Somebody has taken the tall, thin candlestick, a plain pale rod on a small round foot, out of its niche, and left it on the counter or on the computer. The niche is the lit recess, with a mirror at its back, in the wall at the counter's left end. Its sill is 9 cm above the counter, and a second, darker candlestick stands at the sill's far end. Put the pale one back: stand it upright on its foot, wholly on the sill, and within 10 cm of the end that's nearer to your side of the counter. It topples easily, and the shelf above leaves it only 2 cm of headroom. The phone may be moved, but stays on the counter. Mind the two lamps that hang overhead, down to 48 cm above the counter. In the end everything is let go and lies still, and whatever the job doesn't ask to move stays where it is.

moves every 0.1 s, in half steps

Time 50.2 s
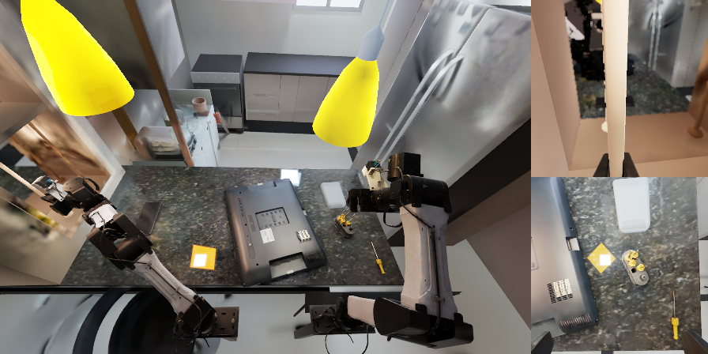C550 R580643340500589545600499502094 L300659354400500507507501600011

L495514487
L497510490
L497510492
L497506492
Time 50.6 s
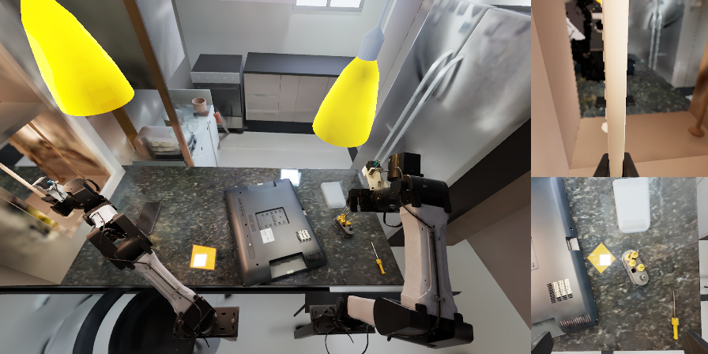C550 R580643340500589545600499502094 L300660354400500507507501600011

L497506492
L497506492
L497506492
L497506492
L497506494
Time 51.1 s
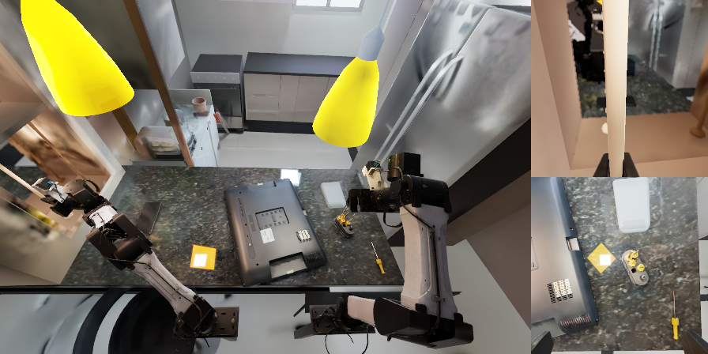C550 R580643340500589545600499502094 L300660353400500507507501600011

L498504496
hold
hold
hold
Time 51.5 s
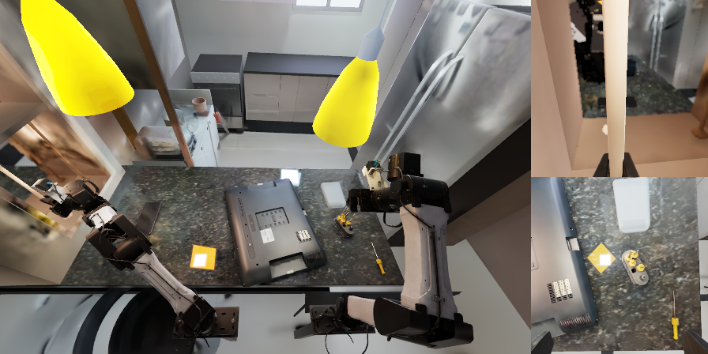C550 R580643340500589545600499502094 L300660352400499507507500600011

hold
L500502502498500498531
L500504500498500498531
L500506502498500498523
L500514502497500494500
